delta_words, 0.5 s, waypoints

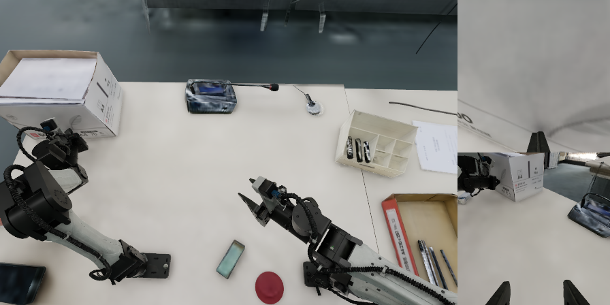R 51 614 149, -74 27 61, 63 0 77, 46. L -575 747 392, -36 29 89, 93 1 38, 0. Camera 835, 0 92 38, 100 0 0

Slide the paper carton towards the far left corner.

R tipaway 0 close 1 L right 12 up 13 away 32 tipaway 2 cw 4 tipleft 1
